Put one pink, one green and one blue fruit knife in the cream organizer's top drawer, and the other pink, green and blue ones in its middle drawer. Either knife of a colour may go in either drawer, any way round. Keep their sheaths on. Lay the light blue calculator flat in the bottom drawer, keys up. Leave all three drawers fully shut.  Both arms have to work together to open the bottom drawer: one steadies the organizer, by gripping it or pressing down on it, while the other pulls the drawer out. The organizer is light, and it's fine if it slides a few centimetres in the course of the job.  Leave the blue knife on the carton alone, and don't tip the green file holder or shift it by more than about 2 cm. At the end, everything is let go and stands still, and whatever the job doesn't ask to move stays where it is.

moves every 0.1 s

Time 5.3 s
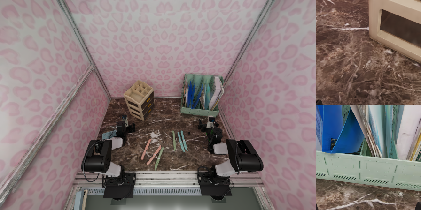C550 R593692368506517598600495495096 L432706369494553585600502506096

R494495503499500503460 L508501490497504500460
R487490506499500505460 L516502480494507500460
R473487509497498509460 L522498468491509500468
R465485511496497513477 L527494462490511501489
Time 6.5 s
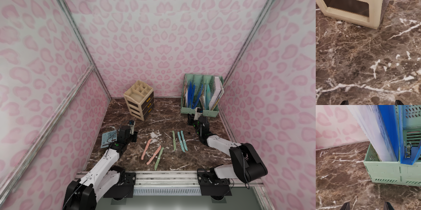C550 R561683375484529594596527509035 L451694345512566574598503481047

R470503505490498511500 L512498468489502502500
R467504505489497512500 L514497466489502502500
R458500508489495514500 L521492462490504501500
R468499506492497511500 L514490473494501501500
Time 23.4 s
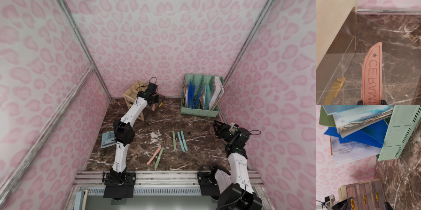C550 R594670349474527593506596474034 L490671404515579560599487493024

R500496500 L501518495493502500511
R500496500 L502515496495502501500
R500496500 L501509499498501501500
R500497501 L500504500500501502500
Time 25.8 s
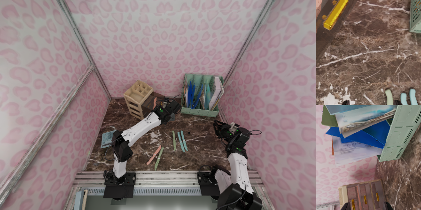C550 R594669349475526593507597475034 L513665363505577563600496497044

L511516477502496499500
L511523471501497500500
L510517476
L509518476500498500500
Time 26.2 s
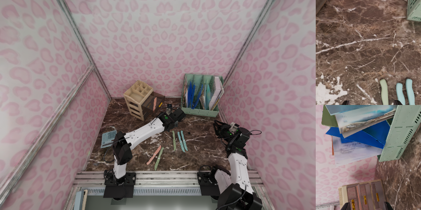C550 R595669349475526593507597475034 L518672355504578563600497497044

L509519477501497500500
L510526472500497502500
L508524474500497502500
L510525474499497502500
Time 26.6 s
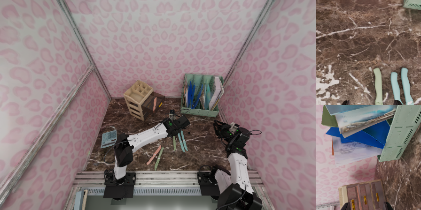C550 R595669349475526593507597475034 L522677347504578562600496498044

L508530475499497503500
L509537471499497505500
L507537475498498506500
L504538477498497507500
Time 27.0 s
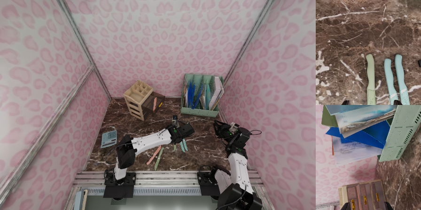C550 R595669349475526593507597475034 L527682339505579561600495499044

L499535480498497508500
L496533481498497509500
L495532481498498509500
L494530483498499509500
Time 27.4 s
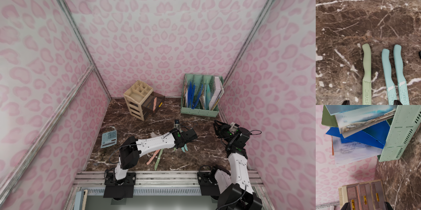C550 R595669349475526593507597475034 L530688334503579561600496500044

L491526486498499510500
L489524489498499510500
L492516493498499507500
L497507496499500503500
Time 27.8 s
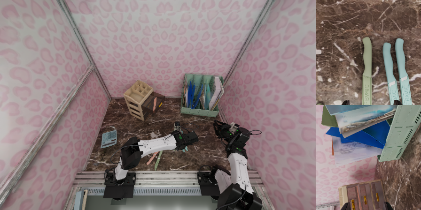C550 R595669349475526593507597475034 L530690333501580560600497501044

L497506497499500503500
L497506497499501503500
L497506496499501503500
L497506497499501503500
L496506496499501503500
L496506496499501503500
L496507496499501503500
L496507496499501504500
L495507496499501504500
L495507496499501504500
L496507496499501504500
L496507496499501504500
L496507496499501503500
L496518498498501504500
L496529500497501505500
L495544502496501505500
L494557502495502506500
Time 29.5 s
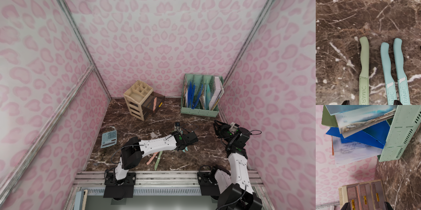C550 R595669349475526593507597475034 L531692333503580560600495501044

L493565505495501506500
L494564508496501505500
L495548506498502504500
L496543505498502503500
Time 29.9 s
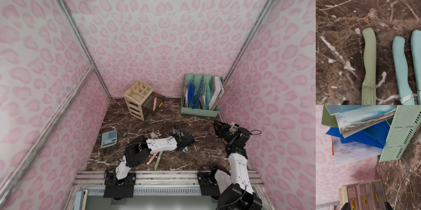C550 R595669349475526593507597475034 L530708335500582558600498502044

L496543504498502503500
L495543503498502504500
L491545500498502505500
L490538498498501506500
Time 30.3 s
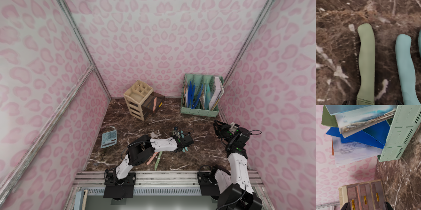C550 R595669349475526593507597475034 L531717337501581559600497502044

L491532498500501505500
L492527498500501505500
L490524497500501505500
L489521496499500506460
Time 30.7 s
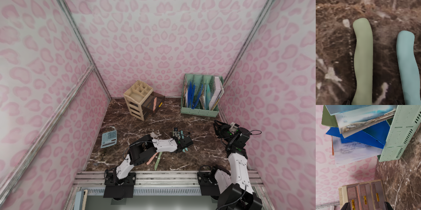C550 R595669349475526593507597475034 L532720338503581559600495502044

L488519496499501507460
L488514496499501507476
L489508496499501506481
L489508496499501506481
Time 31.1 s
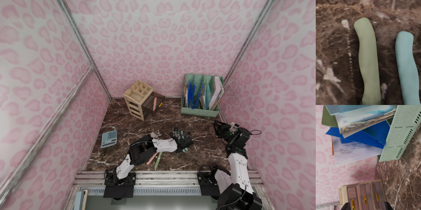C550 R595669349475526593507597475034 L532720338503580559600495502020

L489508496499501506481
L491497497499501505490
L492486497499501505490
L491468498499501504490
L490452500498502504490
L484438507499502502490
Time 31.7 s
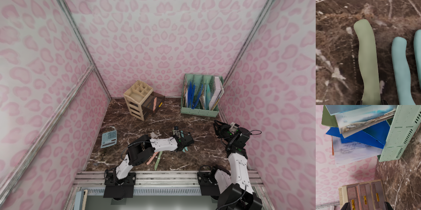C550 R595669349475526593507597475034 L532715338502581559600496502020

L478433514499502502490
L468436520498502503490
L465441522498503505490
L464444521498504505490
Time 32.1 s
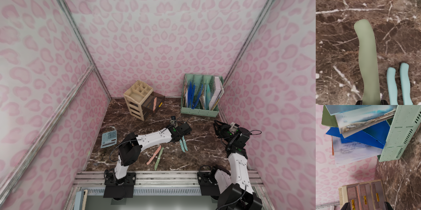C550 R595669349475526593507597475034 L526690347504579561600492503020

L466445520498505505490
L467444519498506505490
L468442520498506504490
L469449520496506505490
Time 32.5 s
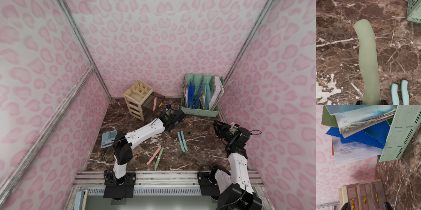C550 R595669349475526593507597475034 L517671357505578562600491503020

L470457521495506507490
L470461521495507507490
L471469521494507508490
L472487523493507508490
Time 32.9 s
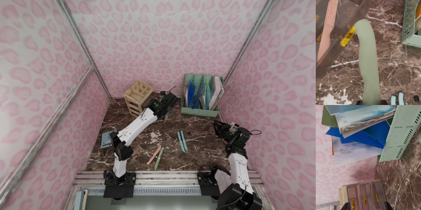C550 R595669349475526593507597475034 L509650367508576565599488501020

L474499524493507507490
L479509519493507506490
L484516523494508504490
L488520529496508502490
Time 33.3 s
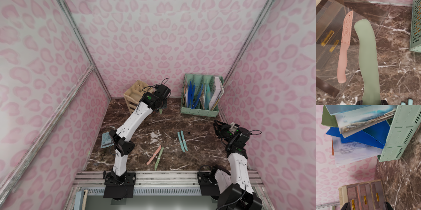C550 R595669349475526593507597475034 L500648375508578562600490499020

L488523536498508500490
L495520530499507499490
L495521531500508498490
L495522532500508498490
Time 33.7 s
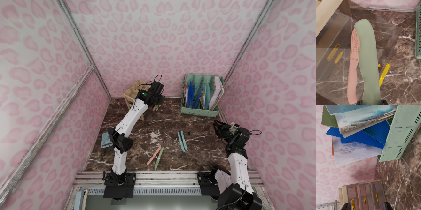C550 R595669349475526593507597475034 L495650384510577563599489498020

L492524534500508498490
L491522531500506498490
L495518527501507498490
L500513522501507498490
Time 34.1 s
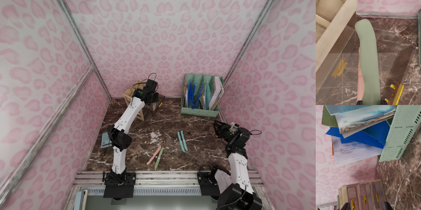C550 R595669349475526593507597475034 L489652393515575564599485494020

L502510520502507498490
L502509518502506498490
L502506517502505498490
L503505515502504499490
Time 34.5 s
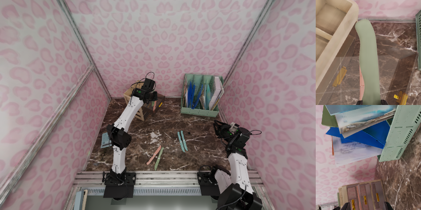C550 R595669349475526593507597475034 L488653396518574565598484492020

L503506512501504499490
L504507510501504500490
L502508505500503500490
L501509502499502501490
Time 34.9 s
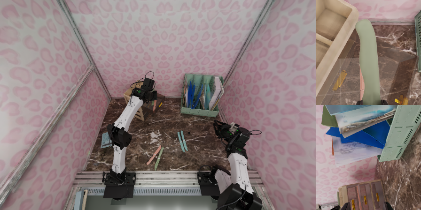C550 R595669349475526593507597475034 L488653398519573565598483491019

L500510499498501502490
L500510499498501502490
L500510499498501502490
L500510499498501502490
L500510499498501502490
L500508500
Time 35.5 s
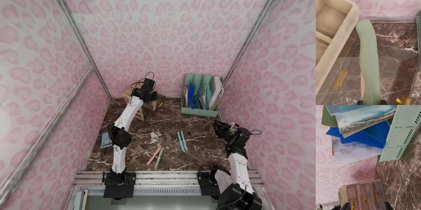C550 R595669349475526593507597475034 L488654398518574565598484491019

L500505500
L501502501
L501502501
hold
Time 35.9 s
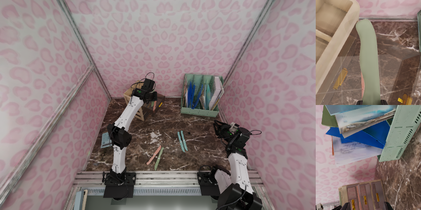C550 R595669349475526593507597475034 L488655398518575564598484491019

hold
L502509503501501506490
L503517505502502512490
L502517503504502513490
L503515500505503512490
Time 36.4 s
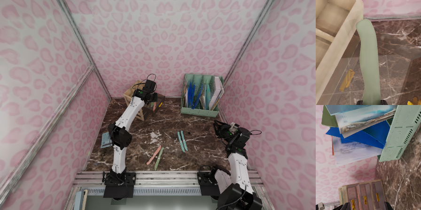C550 R595669349475526593507597475034 L487659398511576564599494490019

L504518500503503505490
L504512501503503499490
L500509503500501496490
L499511503495500496490
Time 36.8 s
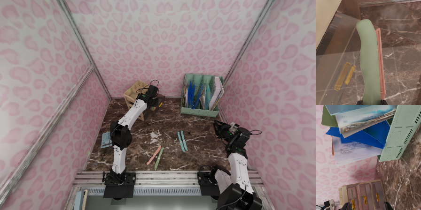C550 R595669349475526593507597475034 L488670397509579560599499487019

L499511504493500496490
L497516504490499497490
L497519502490499498514
L498517499491500499512
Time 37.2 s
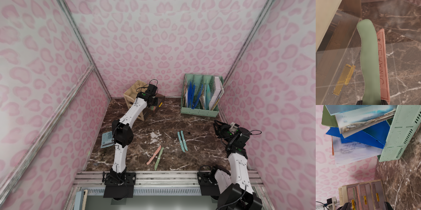C550 R595669349475526593507597475034 L487672399510582557599497488020

L500510497494500499510
L501504498496501498500
L501500500499500499500
L501498501500500499500
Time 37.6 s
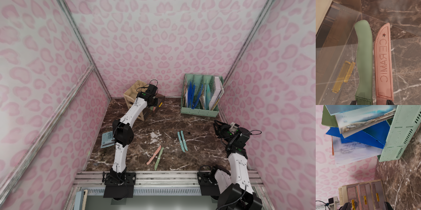C550 R595669349475526593507597475034 L487674398510584554599497487030

L502484503505499499500
L503470504510499499500
L505454502513498498500
L505439499516497497500
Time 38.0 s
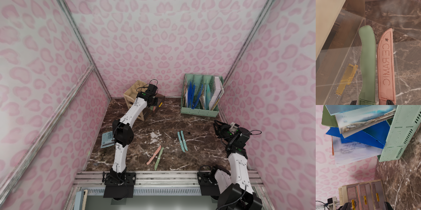C550 R595669349475526593507597475034 L486672399508582557599499489030

L511433481514496497510
L514435465510494498510
L518453456504491500506
L520472454499489501500
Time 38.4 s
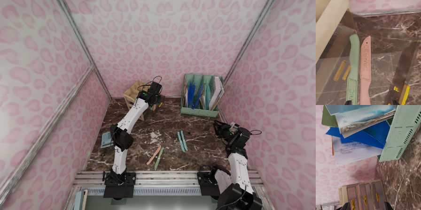C550 R595669349475526593507597475034 L492657393507576565599499490040

L516491459495487502500
L511501458494487502500
L508505458495487502500
L507510457495488502500
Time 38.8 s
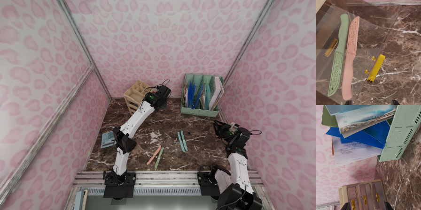C550 R595669349475526593507597475034 L500654381502577564600500497040

L512511459497490500500
L516507463501491497500
L518504469504492495500
L519507471505493495500
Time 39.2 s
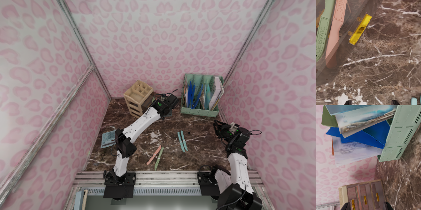C550 R595669349475526593507597475034 L508662367497580560600503502040

L519509473505493495500
L519512472504493495500
L512505481503494495500
L511506481503494496500
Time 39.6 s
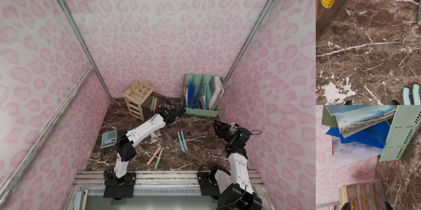C550 R595669349475526593507597475034 L515668358497579561600501503040

L512509480503494497500
L514516474502494498500
L513514476501495498500
L514515476501495498500
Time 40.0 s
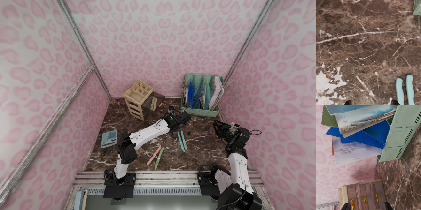C550 R595669349475526593507597475034 L520673351497579561600500505040

L514519477501494499500
L516526474501494501500
L513525478500495502500
L510531476499495504500
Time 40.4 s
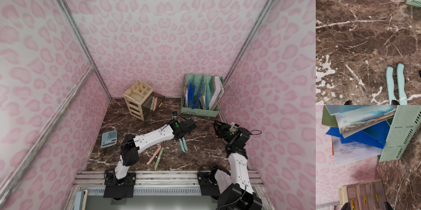C550 R595669349475526593507597475034 L527677343498579561600498506040

L505533475498495506500
L505535470498495508500
L503531475498496508500
L508527473499496506500
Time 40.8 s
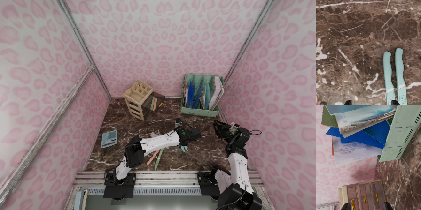C550 R595669349475526593507597475034 L532686335495580560600500507040

L512522474500495503500
L518519473502494501500
L521521470502495500500
L517521471501495501500
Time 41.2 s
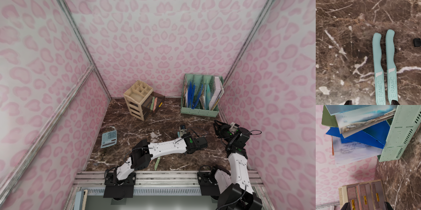C550 R595669349475526593507597475034 L538691327495580560600499509040

L510521475501495502500
L506517481501495503500
L500511489501495503500
L499509491501496504500
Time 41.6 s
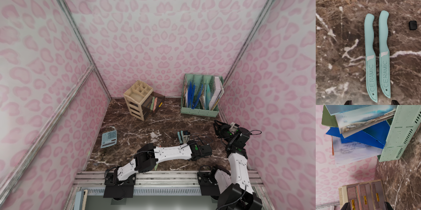C550 R595669349475526593507597475034 L544697320495581559599498511040

L498509491500496504500
L498510490500497504500
L497511489500497505500
L496510490500498505500
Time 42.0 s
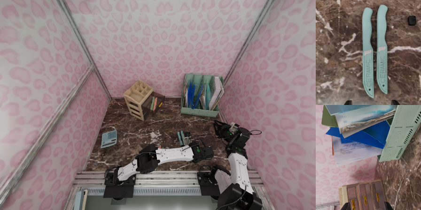C550 R595669349475526593507597475034 L546699318495581559599497512040

L496509492500498505500
L494508493499498505500
L494507494498498504500
L493505497499498503500
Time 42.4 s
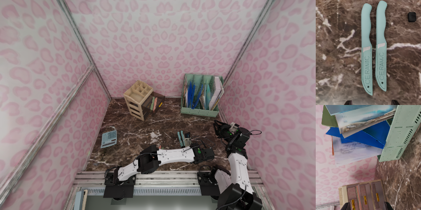C550 R595669349475526593507597475034 L546700317495581559599497513040

L493503499499499503500
L493503499499499503500
L493503499499499503500
L493503498499499503500
L493503498499499503500
L493503498499499503500
L493503498499499503500
L493503498499499503500
L493503498499499503500
L493503498499499503500
